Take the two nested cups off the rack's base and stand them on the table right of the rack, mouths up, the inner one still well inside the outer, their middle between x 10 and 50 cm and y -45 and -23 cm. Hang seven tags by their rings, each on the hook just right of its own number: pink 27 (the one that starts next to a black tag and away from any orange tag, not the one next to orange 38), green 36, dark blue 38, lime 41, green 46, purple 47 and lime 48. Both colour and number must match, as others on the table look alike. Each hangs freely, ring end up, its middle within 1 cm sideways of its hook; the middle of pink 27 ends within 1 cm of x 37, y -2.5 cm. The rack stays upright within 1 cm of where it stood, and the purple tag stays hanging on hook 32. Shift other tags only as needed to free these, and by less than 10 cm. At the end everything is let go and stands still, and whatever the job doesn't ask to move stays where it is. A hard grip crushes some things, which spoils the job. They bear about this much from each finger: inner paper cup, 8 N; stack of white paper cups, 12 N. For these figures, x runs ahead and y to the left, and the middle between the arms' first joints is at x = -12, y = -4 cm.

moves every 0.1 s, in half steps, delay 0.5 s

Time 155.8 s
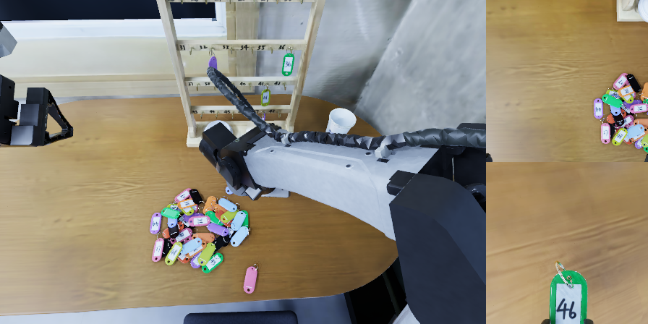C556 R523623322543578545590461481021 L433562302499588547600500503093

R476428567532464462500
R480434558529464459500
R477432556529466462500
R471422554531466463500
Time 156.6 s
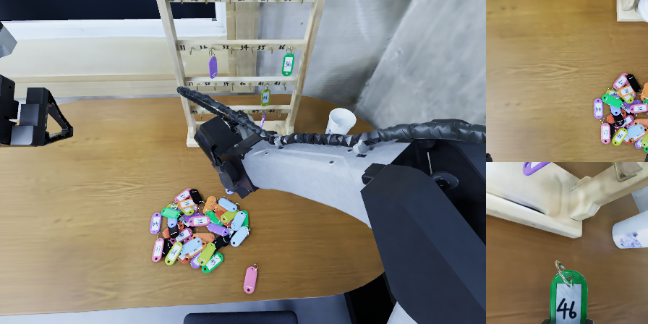C556 R522619336546557568572431510021 L433562302499588547600500503093

R457394543537476465500
R459404537535484474500
R461418531533492480500
R464434523528496486500
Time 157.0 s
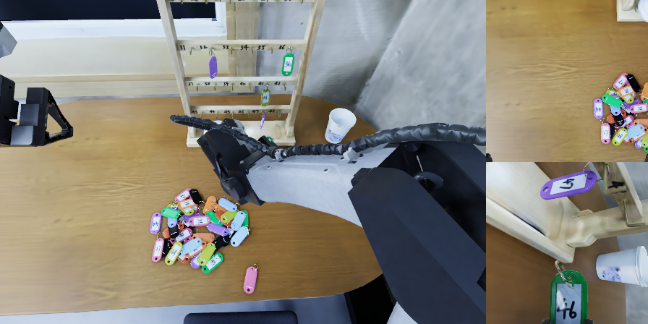C556 R520618341542546578552417521021 L433562302499588547600500503093

R468446518524498488500
R475446513522500494500
R481444511522504501500
R485444509522506507500
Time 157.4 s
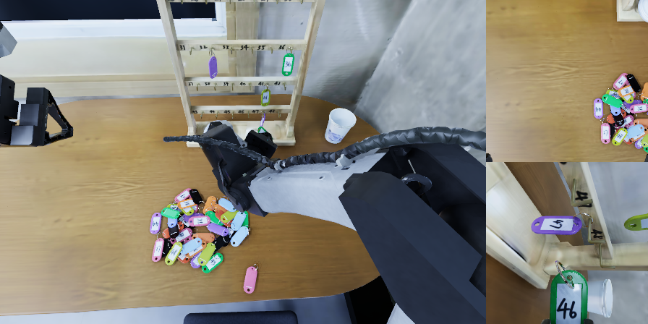C556 R516612344538535586535409521021 L433562302499588547600500503093

R487446507521506509500
R487448507520506510500
R487450507520504510500
R487454507517504511500
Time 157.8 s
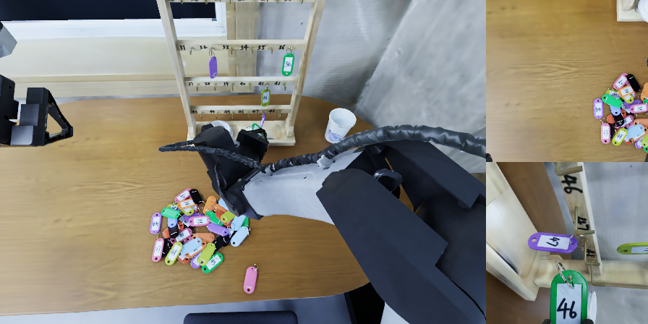C556 R513612346537528588524405520021 L433562302499588547600500503093

R488460509515504509500
R492468507511502509500
R496480505506500505500
R500492500
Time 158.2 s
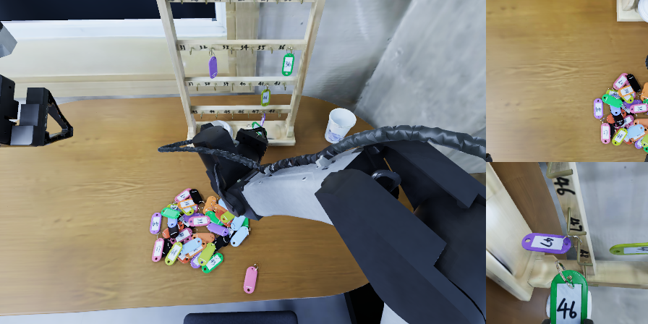C556 R513610346538526589524405518021 L433562302499588547600500503093

R500494500
R500496500
R500496500
hold
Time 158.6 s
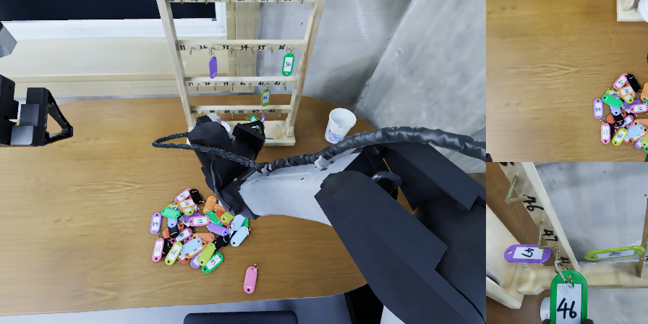C556 R512606347538522590528405511021 L433562302499588547600500503093

hold
R500496500
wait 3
R500504500
hold
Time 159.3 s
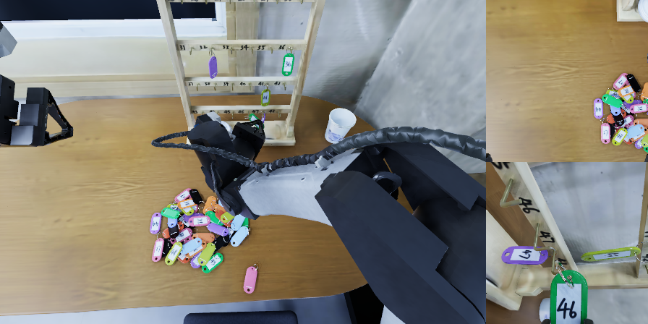C556 R512605347538521590528405511021 L433562302499588547600500503093

R503504510
R504506518
R504506524
R504506524
R506510525
R504516524
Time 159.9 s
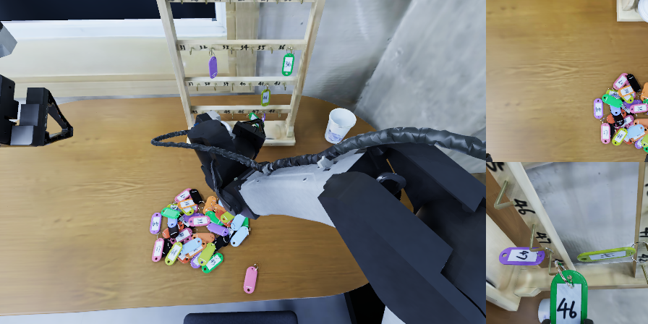C556 R511605347538521590528405511021 L433562302499588547600500503093

R505520526
R505524526
R504526521
R502524514
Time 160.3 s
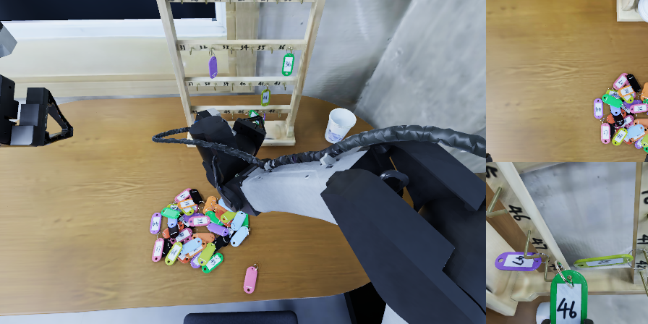C556 R512604349537521590528405511021 L433562302499588547600500503093

R499522512
R499522512
R500522510
R500522510
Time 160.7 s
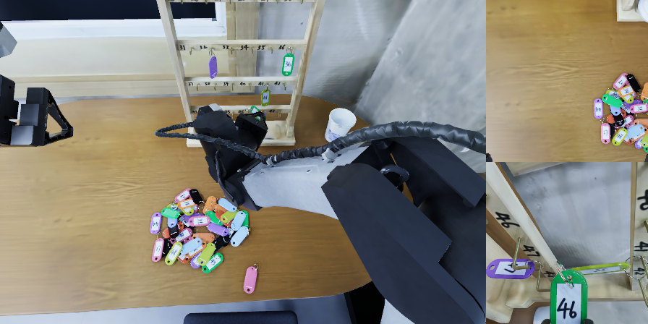C556 R513603352537521590528405511021 L433562302499588547600500503093

R501520508
R502512504
hold
hold
hold
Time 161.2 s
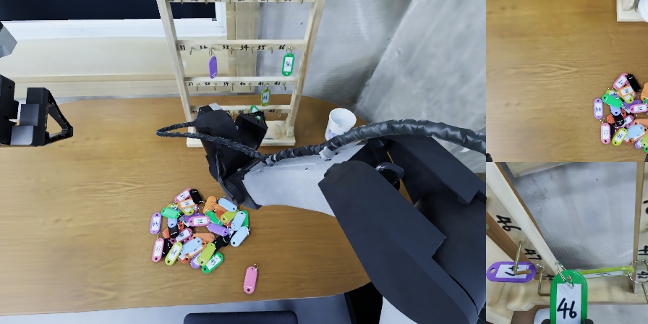C556 R512605353537521590528405511021 L433562302499588547600500503093

hold
hold
hold
R500502500
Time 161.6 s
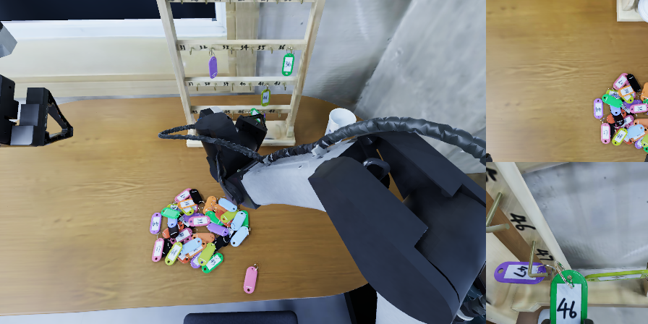C556 R513606353537522590528405512021 L433562302499588547600500503093

R499506502502502501500
R500510500
R500514500
R501518498
R501520498
R502518497
R504520495
R505522494
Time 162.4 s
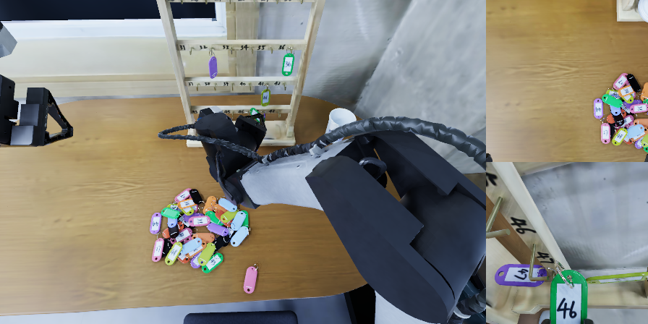C556 R512607354537522590528405511021 L433562302499588547600500503093

R505524494498500499500
R506522492
R506518492
R507518490
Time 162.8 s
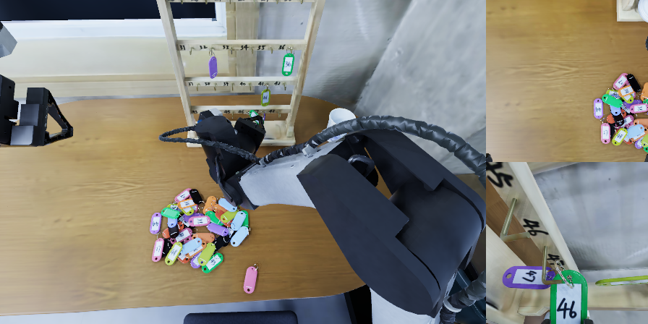C556 R512609354537521590528405511021 L433562302499588547600500503093

R507520490
R507520490
R506516492
R504510495
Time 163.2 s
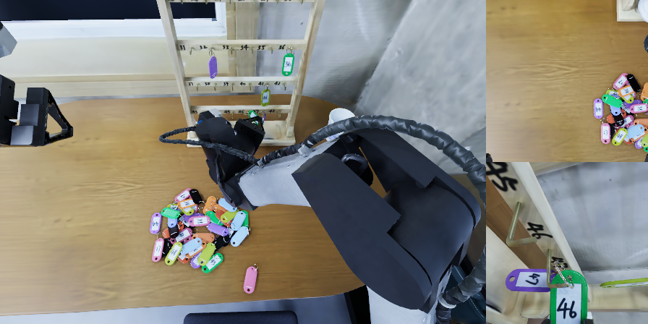C556 R512609354537521591529405510021 L433562302499588547600500503093

R501504498
hold
hold
hold
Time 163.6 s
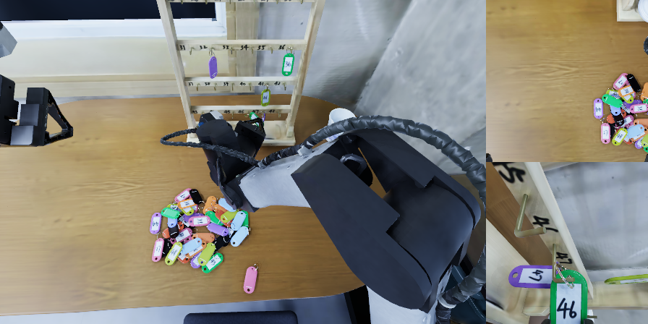C556 R512611353537521590528405511021 L433562302499588547600500503093

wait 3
R500500497500500500519
R496500495500500500519
R496500495500500500512
R498500496
hold
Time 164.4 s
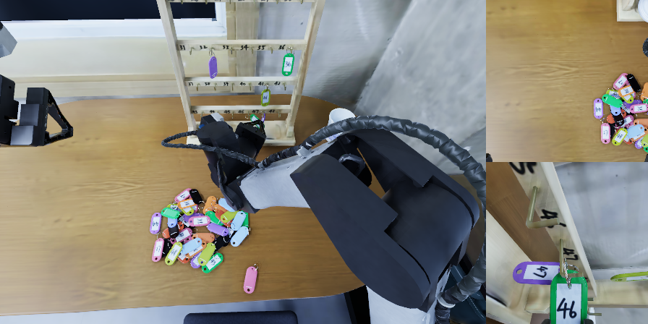C556 R513612353537522590528405511021 L433562302499588547600500503093

hold
hold
hold
hold
